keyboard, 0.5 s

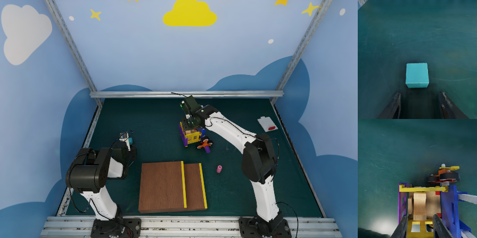R 45 744 565, -15 85 50, 96 1 27, 36. L -281 872 513, -8 54 84, 100 1 9, 50. Camera 892, -1 78 63, 100 1 0

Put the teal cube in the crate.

R> x1 L> f6 w10
